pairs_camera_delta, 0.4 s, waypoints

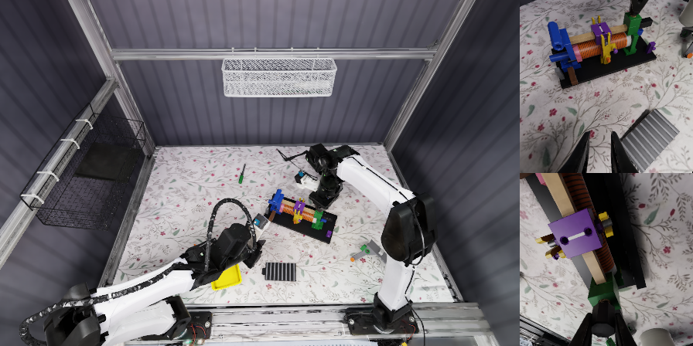R 211 115 860, 1 64 77, 69 -56 46, 23. L -1 211 781, 55 -5 83, 71 55 -44, 21. Camera 872, 0 -63 -78

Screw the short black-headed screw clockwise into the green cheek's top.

R: rotation rx=+0.0 ry=-0.1 rz=-0.1 grip=-8 | L: position x=+0 y=+0 z=+0 rotation rx=+0.0 ry=+0.0 rz=-0.1
